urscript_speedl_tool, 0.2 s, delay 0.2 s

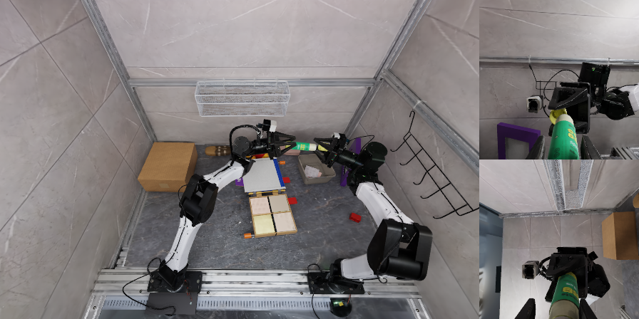R 284 525 519, -84 -6 54, -9 100 -2, 36. L 194 512 520, 94 -33 -10, -11 -2 -99, 29. Camera 892, 0 76 65, 100 0 0

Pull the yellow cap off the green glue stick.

speedl(in_tool([0.002, -0.001, 0.001, 0.00, 0.00, 0.00]), a=5) # right
rq_move(255) # right
speedl(in_tool([-0.002, 0.000, 0.000, 0.00, -0.01, -0.01]), a=5) # left
rq_move(255) # left
